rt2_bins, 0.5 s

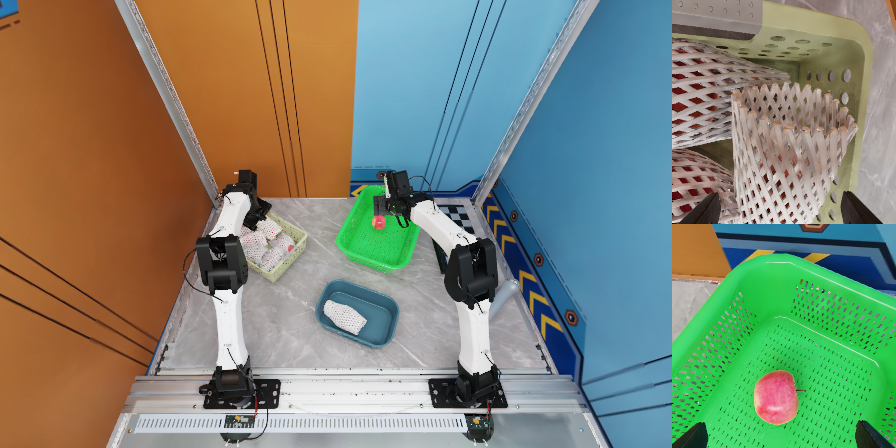R 566 -135 158, 69 8 -72, 10 -99 -1, 82. L 555 340 96, 39 3 -92, 80 -50 32, 69. Camera -135 50 879, 65 0 -76, 0 -100 0

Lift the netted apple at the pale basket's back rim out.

0 128 128 128 128 128 128 46 128 128 128 128 128 127 76
